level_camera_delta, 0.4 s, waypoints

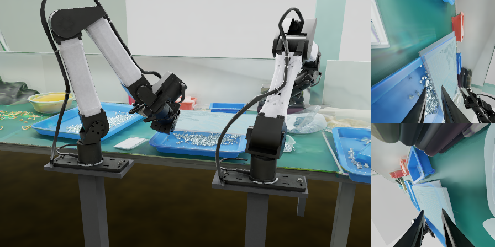R 289 327 1252, -66 63 41, 48 78 -41, 30. L -43 355 1103, 22 55 80, 35 -81 46, 25. Camera 418, 0 30 95, 100 0 0

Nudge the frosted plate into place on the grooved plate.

R505501498501499496498 L489472502507487490499
